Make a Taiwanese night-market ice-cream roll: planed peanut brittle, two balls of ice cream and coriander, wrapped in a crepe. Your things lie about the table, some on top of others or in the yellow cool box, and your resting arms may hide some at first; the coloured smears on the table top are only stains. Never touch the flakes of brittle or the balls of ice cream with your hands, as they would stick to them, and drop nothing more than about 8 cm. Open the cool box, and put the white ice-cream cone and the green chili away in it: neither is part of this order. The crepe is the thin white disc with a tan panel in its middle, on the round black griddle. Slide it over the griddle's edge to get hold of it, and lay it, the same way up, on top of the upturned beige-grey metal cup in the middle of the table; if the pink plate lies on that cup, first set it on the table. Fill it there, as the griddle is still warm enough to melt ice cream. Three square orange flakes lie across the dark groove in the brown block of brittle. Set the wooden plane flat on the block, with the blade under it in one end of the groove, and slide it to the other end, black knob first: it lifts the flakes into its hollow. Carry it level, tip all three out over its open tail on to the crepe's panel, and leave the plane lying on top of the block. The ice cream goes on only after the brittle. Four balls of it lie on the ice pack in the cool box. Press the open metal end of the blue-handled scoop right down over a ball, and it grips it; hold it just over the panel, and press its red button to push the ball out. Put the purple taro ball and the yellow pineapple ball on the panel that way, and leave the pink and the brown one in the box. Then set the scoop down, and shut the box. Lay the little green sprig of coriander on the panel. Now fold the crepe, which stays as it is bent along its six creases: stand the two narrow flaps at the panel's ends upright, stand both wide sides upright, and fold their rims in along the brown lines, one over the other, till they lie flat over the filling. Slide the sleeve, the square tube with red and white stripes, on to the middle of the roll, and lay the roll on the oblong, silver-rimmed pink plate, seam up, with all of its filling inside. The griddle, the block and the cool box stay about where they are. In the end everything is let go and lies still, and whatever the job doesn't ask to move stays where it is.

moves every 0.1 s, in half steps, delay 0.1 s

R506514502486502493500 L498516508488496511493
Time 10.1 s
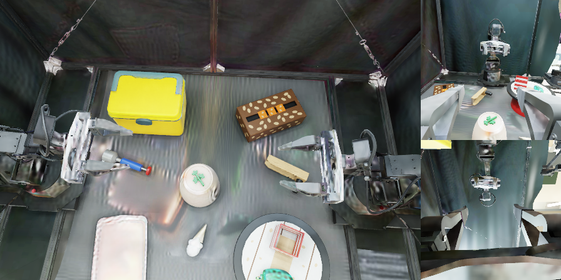C568 R536644293400501502498499400068 L458642301600497497503505600068

R512530501471504485500 L497530516477494521493
R516540503461504482495 L497538520469490530490
R516542501459506480495 L497534524467488530494
R516542501459506480494 L497526526469484528491
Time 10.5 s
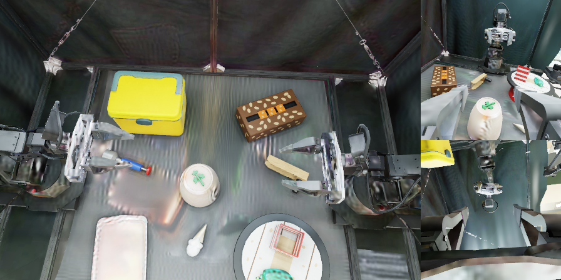C568 R538649293400509503495484401065 L457650303599511500498518598058

R516542501459508480500 L497524524469484528493
R516540503459510480500 L499524524471480527490
R516542505461514480500 L499526524473478529493
R516542507463516478500 L499528524479476529491
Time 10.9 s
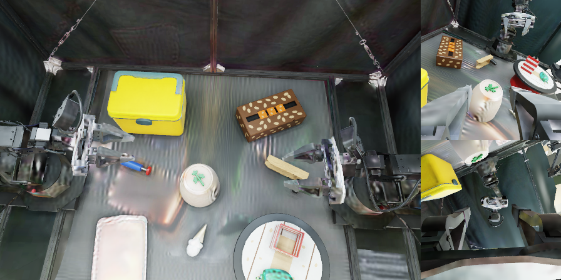C568 R541656293403522503488460409061 L456656307595530506483537591046

R516542507465518478500 L499526524483476529494
R516540505467518478493 L501526522487476529491
R516536505471520477493 L501526522485474529493
R516532505473520477494 L501526522487472527490
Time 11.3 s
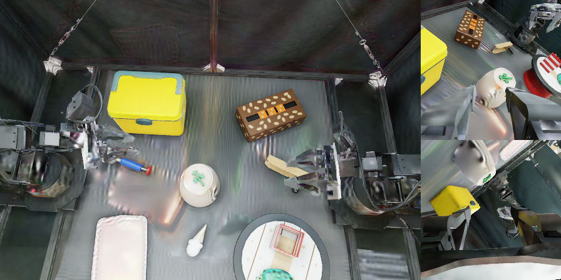C568 R545665295407537506471441424056 L455663311586549516460544581035

R514530501475518477500 L499526520489470527493
R512530503477518477500 L499524520493468524491
R512530503475520477500 L499526522495468524494
R512530503475522475495 L501526522499466524491
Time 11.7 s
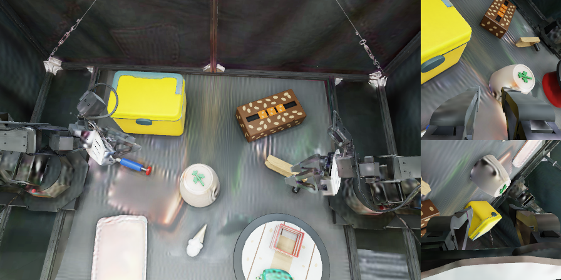C568 R548671295415551510454434441053 L453670314572564526438542566024

R512530501477522475495 L499524524503464524493
R512532501479522473495 L499524522509464522490
R512530501479524473500 L499524524511464519493
R512530503481526471500 L501522524517464517493
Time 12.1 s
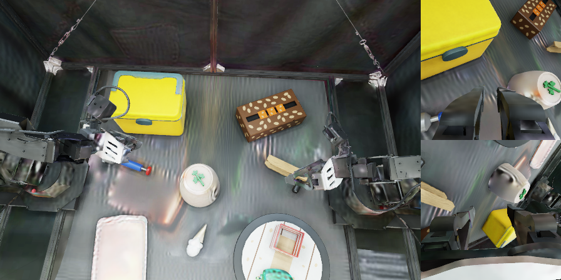C568 R551678296426566512436434461047 L452677318553574541419530549013

R510528504483526471500 L501522524521464515500
R510528502487526471500 L501520522527466513491
R512528501489528471500 L501518522531466513494
R512530501493528470494 L503516522535470510500
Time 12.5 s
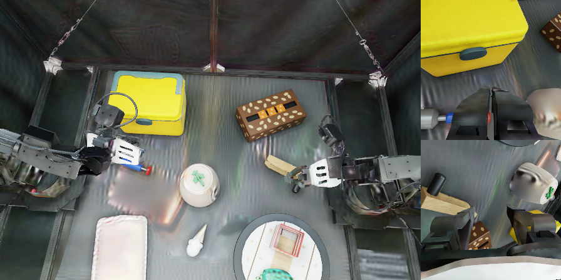C568 R554685297442580515419444481047 L451683322533573559407517531000

R512528503495528470494 L503516522536472508500
R512528505496530468495 L501514522540476506500
R512528505500530468500 L501514520542478504500
R512528505502530468500 L503512518546482502500
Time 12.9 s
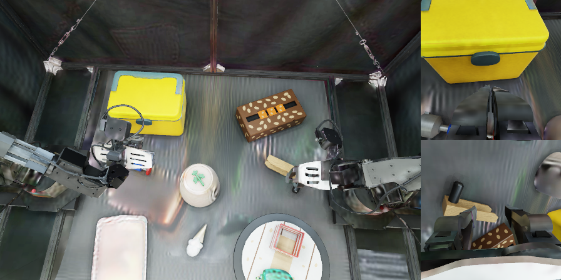C568 R557691297461590521408460501040 L450689326516561578401505516000

R512526503507528470500 L503512516546486502500
R512526505509528470500 L505510516548490500500
R512526505513528469500 L503508516548492500500
R512524505515528471500 L505514518544496498500
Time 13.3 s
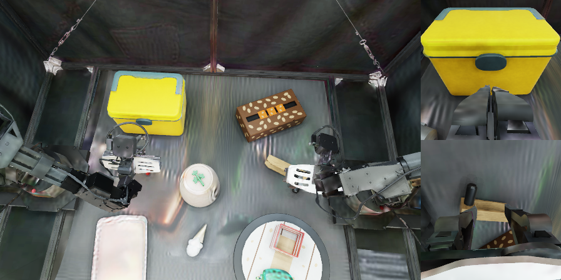C568 R559697298484595528404478519040 L449693329506538592400499507000

R508518504515522475500 L505518518536498498500
R506512504513516481500 L505516514526500497500
R506512504515516481500 L504504508516500497500
R506512504515518481500 L504494504508500496500
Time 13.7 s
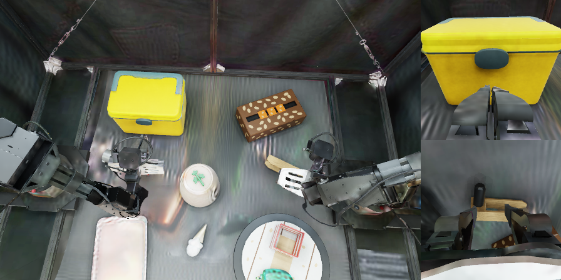C568 R561701298503593536406491532040 L449698332505520598400497505000

R506512504515516483500 L504488502
R502504504512510489500 L504488502
R502504504512508491500 L504488500
R502506504514508489500 L502488502
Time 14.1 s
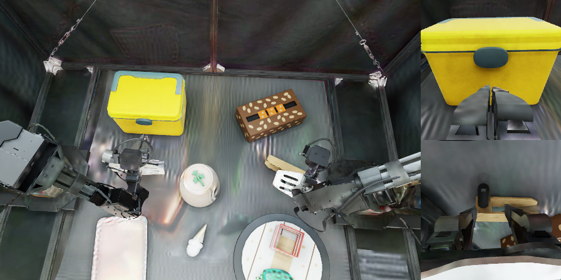C568 R563704299516590542408497540040 L450698332505519598400497505000

R506508504515510487500 L502488502
R506506504515510487500 L502488502
R502500502512506493500 L502488502
R498496502506502498500 L502488502
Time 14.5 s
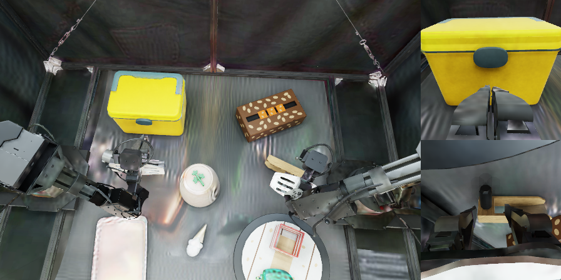C568 R564706299525585547411501546040 L450698332505518598400497506000

R498494500 L502490500
R498494502 L502492500
R498492502 L502494500
R498492502 L502494500
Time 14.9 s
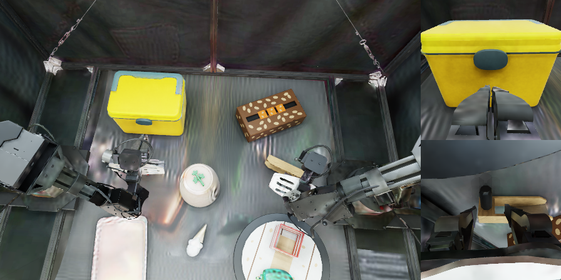C568 R564707299526584547411501546040 L450697332505517598400498505000

R498492502 L502494500
R498492502 L502494500
R498494502 L502494500
R498494502 L502494500
R498494500 L502494500
R498496500 L502494500
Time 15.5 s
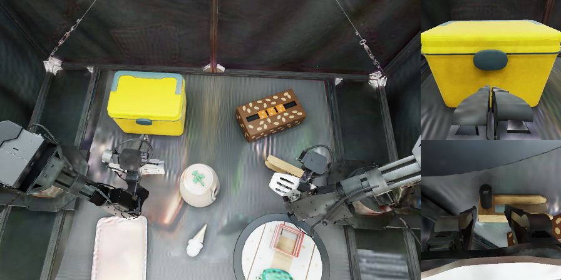C568 R564706299526584548411501546040 L450697332505517598400498505000

R498496500
R498496500
R498496500
R498496500
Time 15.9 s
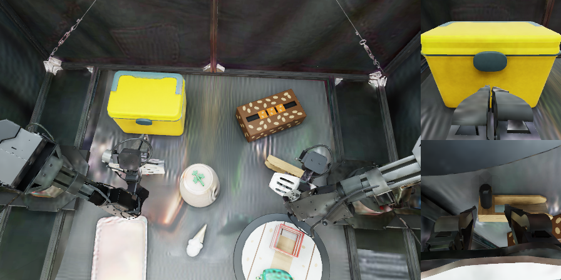C568 R564706299526584548411501546040 L450696332505517598400499505000

R498496500
R498496500
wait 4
R501510480 L501500514
R502522460 L501502530
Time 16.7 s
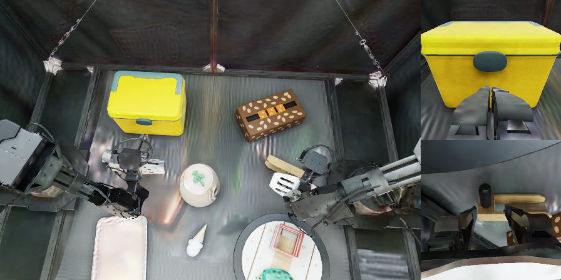C568 R564706299525584548411500546040 L450696332505517598400499505000

R507536474 L500502542
R510546502 L500502544
R515542519 L497502528
R517536523 L495502512
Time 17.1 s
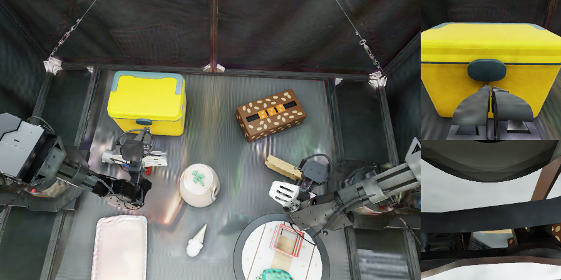C568 R564711295524584548411499545040 L451696339505517598400500505000

R515524517 L494478502
R513514513 L494454500
R512508509502502498467 L494438502
R510506508502502498467 L494430502
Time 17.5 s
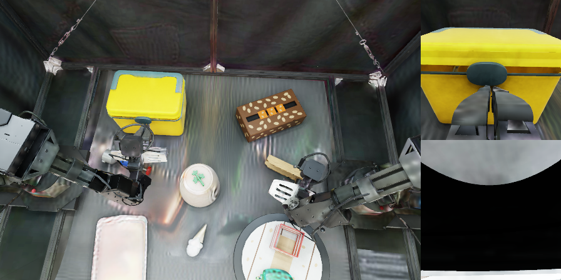C568 R564714297523584548411499545034 L451692340505518598400501505000

R510506508500502498480 L495426516
R510504506500500496488 L495424526
R510504506500500496488 L495450524
R510504506500502498488 L495450530
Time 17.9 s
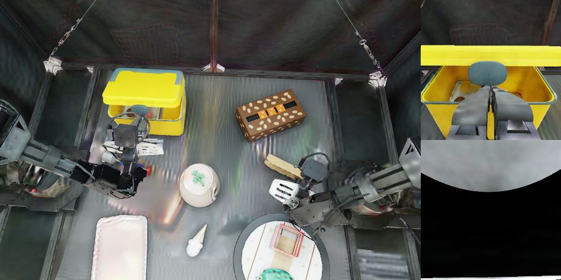C568 R564714297523584548411499545019 L451680342506518598400500506000

R510504506 L500442538
R510504506 L500452532
R510504506 L504452538496500500500
R508504506 L508446544492502500500
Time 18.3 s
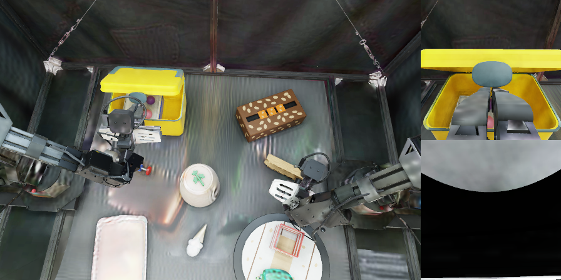C568 R564714297523584548411499545019 L450672347505518598400499505000

R508504506 L508456536494500498500
R508504506 L508458542490500498500
R508504506 L510456550484502501500
R508504506 L508464542486502499500
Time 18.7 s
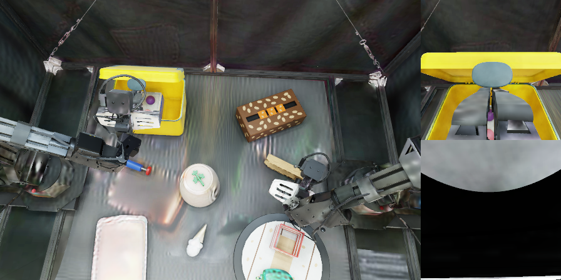C568 R564714297523584548411499545019 L451665354505525597400498505000

R510504506 L508466550484500499500
R510504506 L511468558480502501500
R508504506 L510472550486500499500
R510504506 L509476556486500497500
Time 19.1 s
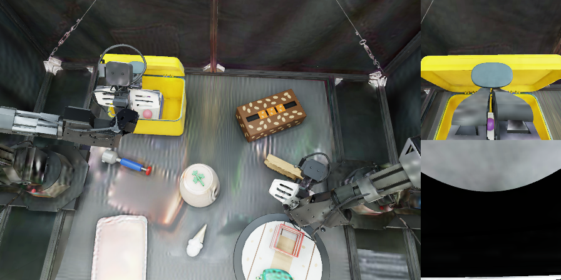C568 R564714297523584548411499545019 L451659362504535593400498505000

R510504506 L513476563482502499500
R508504506 L510480552486502499500
R508504506 L509482554486500497500
R508504506 L512488549486502499500
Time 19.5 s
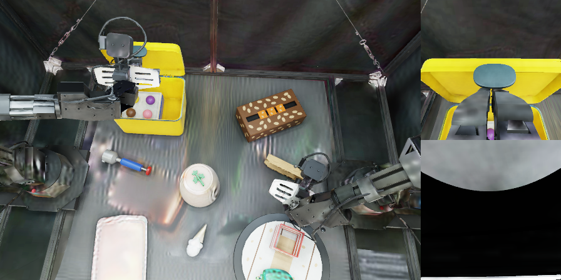C568 R564714297523584548411499545019 L451657371504544590400498505000

R508504506 L513490555486502499500
R508504506 L512494539492502498500
R508504506 L514500531494502498500
R508504506 L513502529494502500500
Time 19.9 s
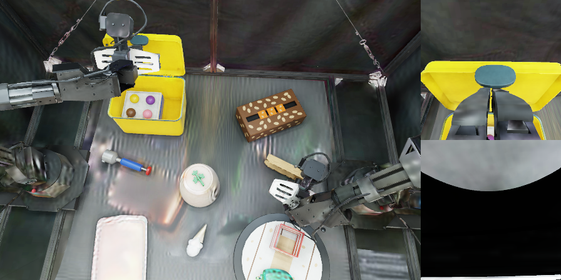C568 R564714297523584548411499545019 L451655378504551586400500505000

R508504506 L514504531492502500500
R508504504 L513504529494502500500
R508504504 L513506525494502502500
R508504504 L511506523
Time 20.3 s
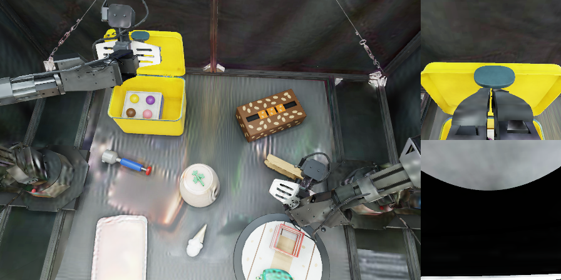C568 R564714297523584548411499545019 L452655382504555584400500505000

R508504504 L511504521496502500500
R508504504 L513504521496502500500
R508504504 L513502519
R508504504 L513504513
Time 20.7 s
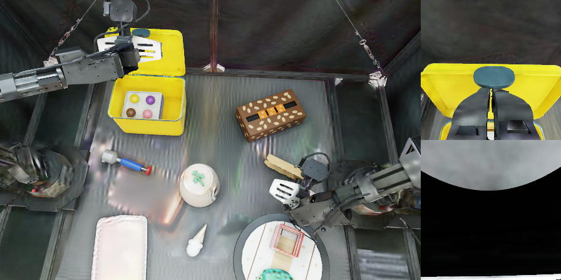C568 R564714297523585548411499545019 L452656385504557582400500504000

R508504504 L510502508
R508504504 L510500506
R508504504 L510500506
R508504504 L510500506
R508504504 L510500506
R508504506 L510500506
R508504506 L508502506
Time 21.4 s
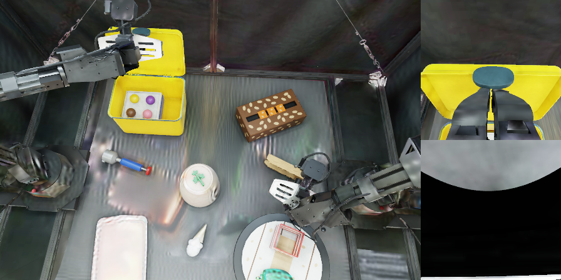C568 R564714297523585548411499545019 L452656386504557582400500505000

R508504506 L506500504
R508504506 L504500502
R508504506
R508504506
R508504506
R510486506496500498490 L505504472498504500514
R510468508490500500490 L505506442496504500506
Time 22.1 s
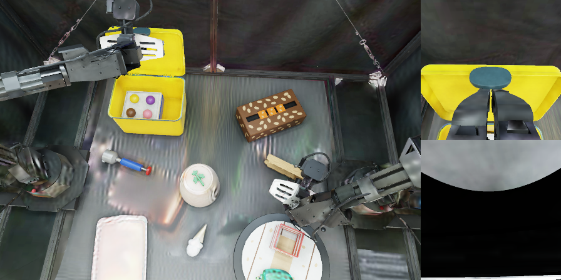C568 R565714297523585548411499545019 L453656386504557582400500505001

R508452506484500505490 L506508416496504500500
R504466504488502505490 L505506434
R504474504484502507490 L507512436494506500507
R506478504480500507490 L507518430492506500507
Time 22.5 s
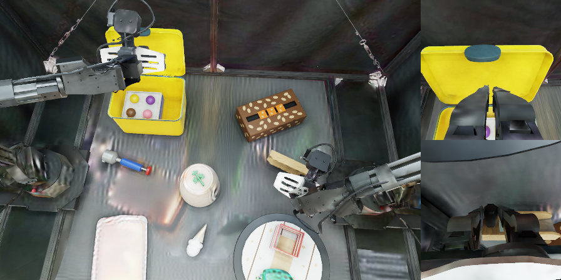C568 R566708298521588541410501545019 L455657376506559581400499508003

R504476504475500511490 L510522413490506500505
R502484502482500507490 L509518433492506500500
R502484502480500509490 L507516436492506500507
R504482504478500509490 L507518430490506500506
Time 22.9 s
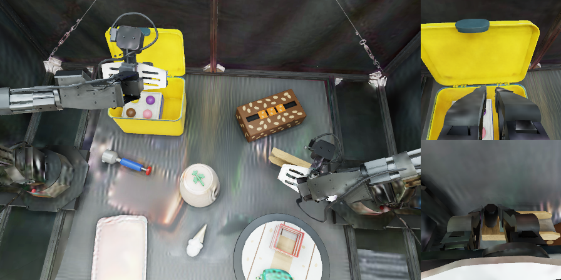C568 R567705299517594530410502544019 L457659365508562578401500511010

R506478508475502511490 L510522413490508502500
R504486506482502507490 L507518436492506500500
R504486506480500509490 L505518436492504502507
R504484504476498509490 L505520430492504502508
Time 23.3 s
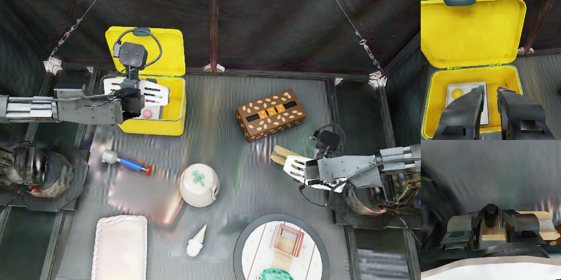C568 R569702301513598518410504543019 L460662354511566574401500515016

R504480510473500511490 L510524413490508502505
R500486506482502509490 L509520435492508502500
R504486506482502507490 L507522438492506502507
R506486506476500509490 L505526432490504504507
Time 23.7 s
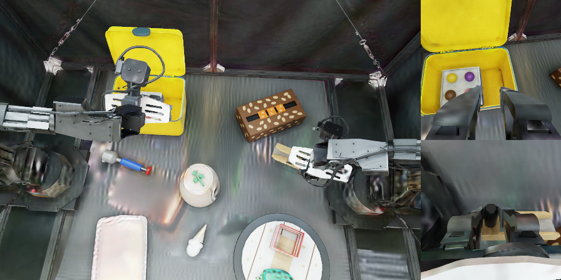C568 R570699302507600505409504541019 L462664343514569571402501518023

R509482512472502509490 L512530415490506504500
R504488510480504507490 L509522437494506504500
R502488508480502507490 L509520439494506502507
R502486510477498511490 L511522431492506502507
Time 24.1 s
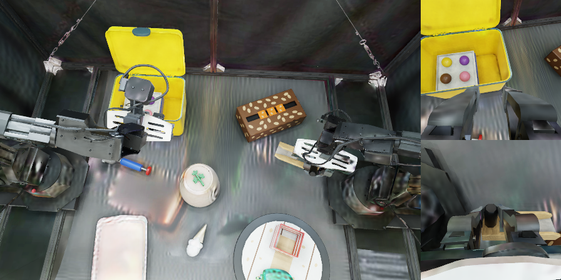C568 R573697304503600492409506540019 L464667332515572567402500522029

R505484516473500511490 L514528417490506502500
R499486512482504509490 L511520437492506502500
R499486514482502509490 L509524439492504504507
R499488516479498511490 L511528433492504502507
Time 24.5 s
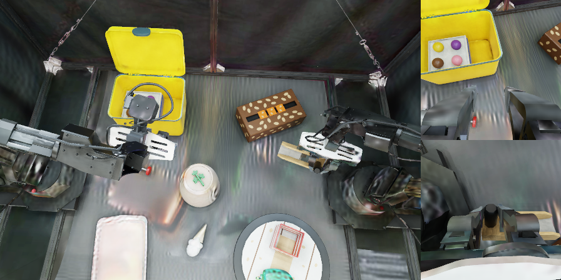C568 R575696305499598479408508539019 L466670321517576563403500525036

R503488522473502513490 L512534417490506504500
R497490516482504509490 L507524440494506502500
R497494516482502509490 L507524442492506502507
R499496518479498511490 L509530435492506502507
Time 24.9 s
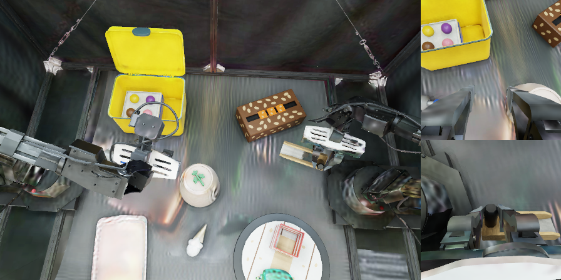C568 R577695307495594466408508537019 L468674311517579559404500528042

R505496524473500511490 L512538419490508504500
R501496520482502509490 L507528438494506502500
R499498520482502509490 L507528442492506502507
R499502520479500511490 L509532435492504502507
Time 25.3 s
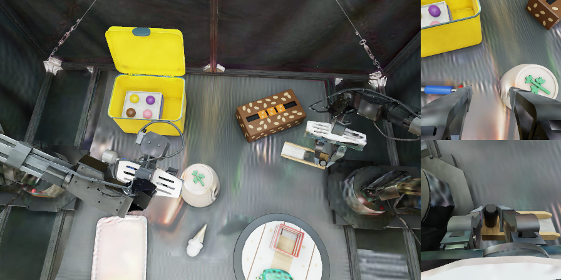C568 R580696309491588454407509535019 L470679301518581555405500531048

R503504524473502513490 L510540421490506504505
R501502518482502509490 L505528442494506504500
R499502520482502509490 L505530442492506502507
R499506520479498511490 L509534435492506502507
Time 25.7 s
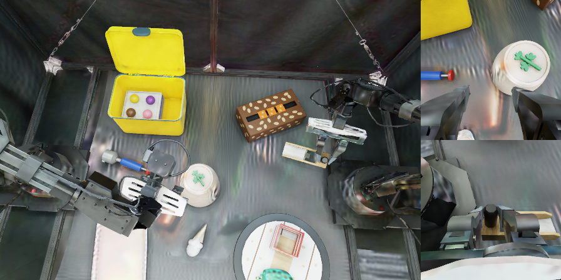C568 R581697311488581442406510534019 L473684291518584551406500535055

R503510522475500511490 L510540421490506502500
R501506518482502509490 L505526442492506502500
R499506516484502509490 L505528442492504502500
R497508516482500509490 L507532438492504504500
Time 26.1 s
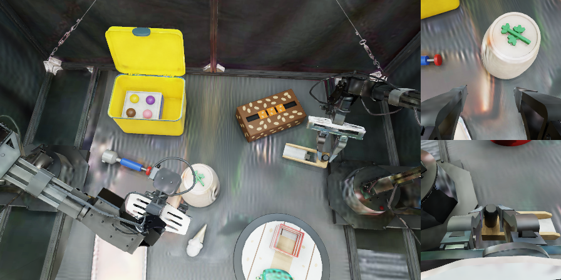C568 R583699313485572432406510532019 L475690281519586547407500538060

R499512516481500511490 L506540422490508504500
R497506512486502509490 L501528440492506502500
R496508510494502504490 L503526442492504502500
R494512510 L507530436492504504500
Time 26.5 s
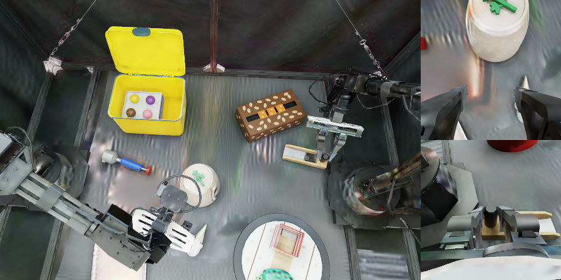C568 R584701314483564425405510530019 L477695271519589542409500541060

R494514510 L507534428492506504500
R494510510 L501526442494506502500
R494506510 L500520450494504502500
R494504510 L500518456494502502500
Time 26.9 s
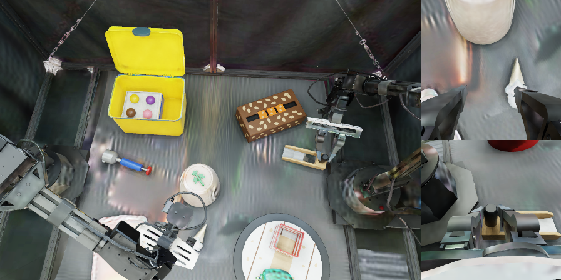C568 R584703315483563424405510530019 L479701262518590539410499544060

R492502510 L500518458494502502500
R492502508 L498514460494504502500
R492502508 L496510466
R492502508 L497508472
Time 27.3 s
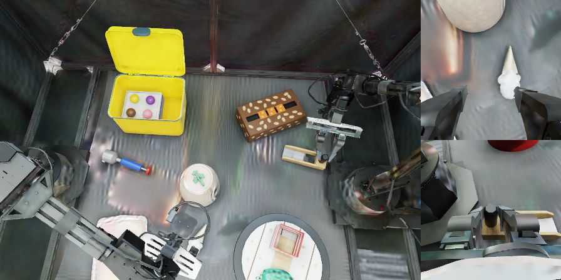C568 R584703315483563424405510530019 L480704256518592536411500545060

R492502508 L497506474
R494502508 L495506476496502502500
R494502508 L495506476
R494500506 L495504476
